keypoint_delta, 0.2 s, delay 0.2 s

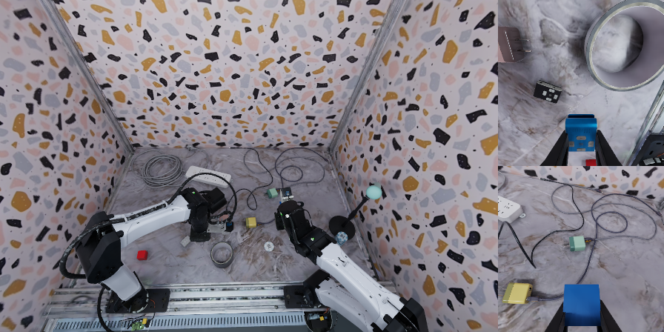R 154 717 405, -5 57 82, 98 -12 14, 29. L -154 788 322, -3 100 -1, 7 -1 -100, 27. Camera 887, 2 76 65, 100 -3 0

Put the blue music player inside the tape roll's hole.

R500500500505499501495501499 L544496472505500507506499498
